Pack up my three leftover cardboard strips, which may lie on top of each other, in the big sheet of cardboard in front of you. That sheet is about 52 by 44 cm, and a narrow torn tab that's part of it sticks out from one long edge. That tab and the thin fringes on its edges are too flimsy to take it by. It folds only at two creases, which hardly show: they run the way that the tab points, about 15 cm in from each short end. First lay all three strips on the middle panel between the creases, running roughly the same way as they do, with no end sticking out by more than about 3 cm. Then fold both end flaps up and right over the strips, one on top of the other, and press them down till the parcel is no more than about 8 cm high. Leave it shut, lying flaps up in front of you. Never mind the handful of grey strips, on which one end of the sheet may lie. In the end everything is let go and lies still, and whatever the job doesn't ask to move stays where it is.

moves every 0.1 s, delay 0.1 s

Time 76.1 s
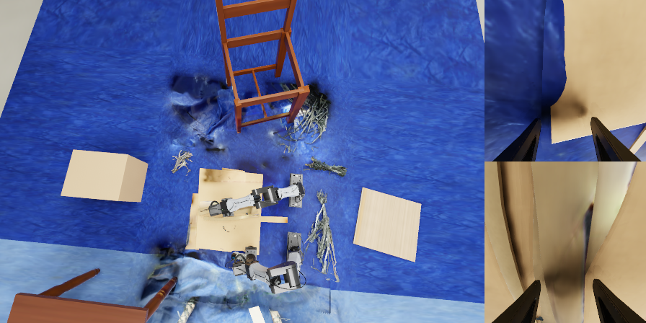C578 R478847249499600499489501599065 L513849182500598520502480598063

R510513501501499496500 L505504503
R509512501501499497500 L505504503
R506510500 L505504503
R505508500 L505504503
R504506500 L505504503
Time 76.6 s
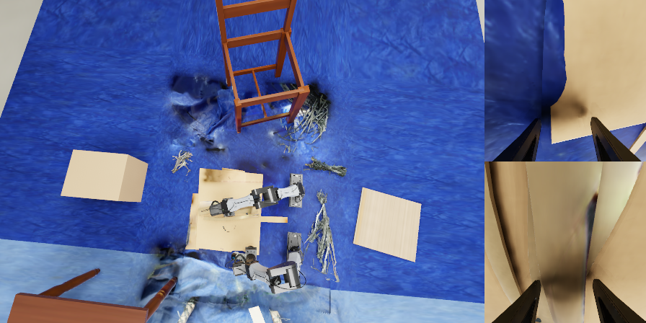C578 R479848249501600499489501599065 L513849182500598520502480598063

R504506500 L505504503
R504506500 L505504503
R504506500 L505504503
R504506500 L505504503
R504506500 L505504503
R503505500 L505504503
R504506500 L505504503
R503506500 L505504503
R503505500 L505504503
R502503499 L505504503
R502501499 L505504503
R501501499500500498471 L505504503
R501501499500500498471 L505504503
R501501500500500499486 L505504503
R500501500500500499489 L505504503
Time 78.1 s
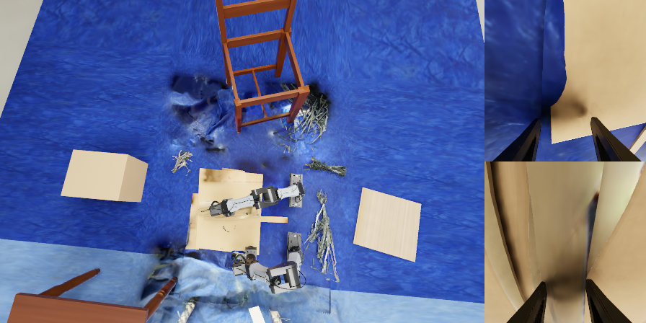C578 R479848249501600499488501599048 L513849182500598520502480598063

R501501500500500499489 L505504503
R500501500500500499489 L505504503
R500497500 L505504503
R499493500 L505504503
R499494499500505500490 L505504503
R498494499500511500490 L505504503
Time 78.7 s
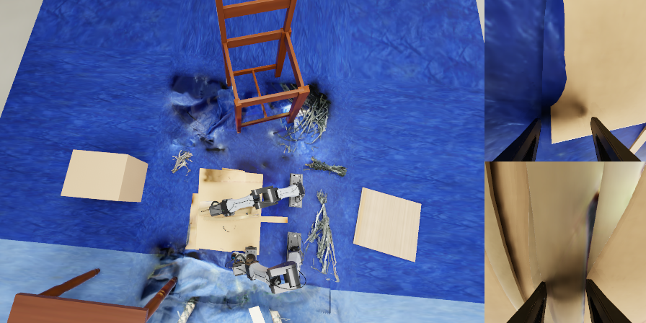C578 R479848249501600500488501599048 L513849182500598520502480598063

R498494499500516500490 L505504503
R498494499500520500490 L505504503
R497497499499516501490 L505504503
R495500500499511502490 L505504503
R496500500500508502490 L505504503
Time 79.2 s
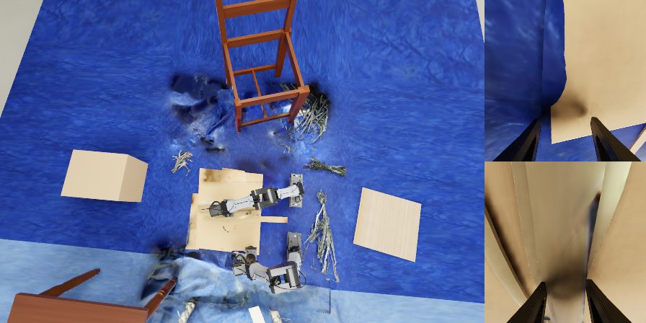C578 R480848249503600500500500600048 L513849182500598520502480598063

R497500501500506501490 L505504503
R496500501500505501490 L505504503
R496500501500505501490 L505504503
R496499501500505502490 L505504503
R496499501500505502490 L505504503
R497500501500505501490 L505504503
R496500501500505501490 L505504503
R496500501500505502490 L505504503
R496499501500504502490 L505504503
R496500501500504501490 L505504503
R496500501500504501490 L505504503
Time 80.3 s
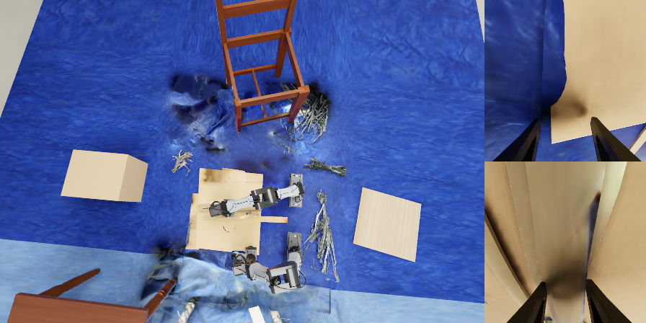C578 R480848249503600500503500600048 L513849182500598520502480598063

R496499501500504502490 L505504503
R496497500500505502490 L505504503
R496496500500506501490 L505504503
R496496500500506501490 L505504503
R496496500500506502490 L505504503
R495498500500505502490 L505504503
R496500500500505502490 L505504503
R496500500500504502514 L505504503
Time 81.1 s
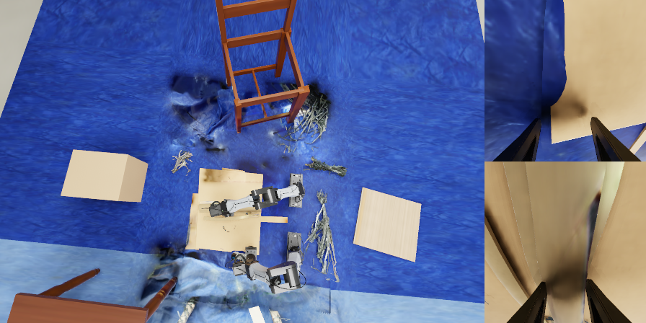C578 R480848248503600500505500600048 L513849182500598520502480598063

R496500500500503502513 L505504503
R496500499499503502509 L505504503
R496500496498502502500 L505504503
R496500496498502502500 L505504503
R496500496498502502500 L505504503
R496489496498502502500 L505504503
R496477496498502502500 L505504503
R508466505496501502500 L505504503
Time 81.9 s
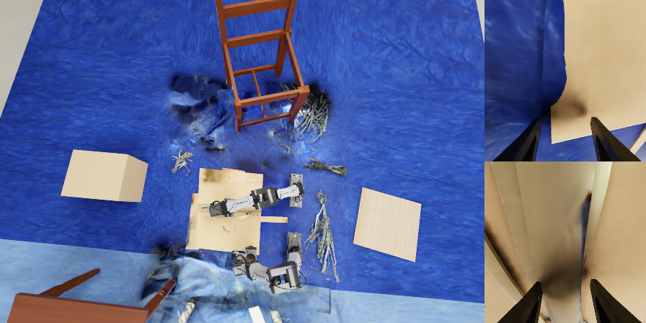C578 R481848250504600502507498600059 L513849182500598520502480598063

R517455513494500504500 L505504503
R523455519492500506485 L505504503
R521457523490499509485 L505504503
R518465523490499509493 L505504503
R523474522491497507481 L505504503
